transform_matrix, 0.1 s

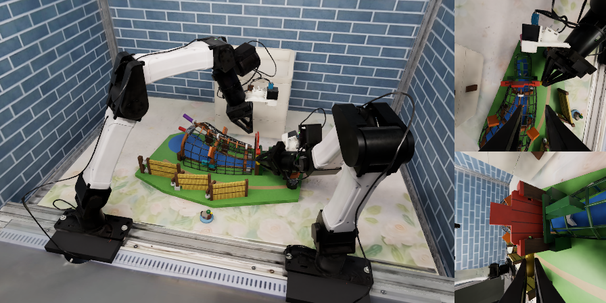R 275 -108 95, 40 81 -43, 7 -50 -86, 11. L 309 -63 192, 2 -41 -91, -99 -14 4, 35. Camera -467 -153 704, 77 15 -62, 20 -98 0
right matrix: 0.915 0.073 0.397 0.275 -0.312 -0.497 0.810 -0.108 0.257 -0.865 -0.432 0.095; gripper: 0.011
left matrix: 0.145 -0.989 0.021 0.309 -0.901 -0.140 -0.409 -0.063 0.408 0.040 -0.912 0.192; gripper: 0.035

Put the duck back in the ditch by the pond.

right matrix: 0.915 0.072 0.397 0.275 -0.312 -0.496 0.810 -0.108 0.256 -0.865 -0.432 0.095; gripper: 0.000
left matrix: 0.094 -0.995 -0.035 0.231 -0.980 -0.086 -0.182 -0.051 0.178 0.052 -0.983 0.186
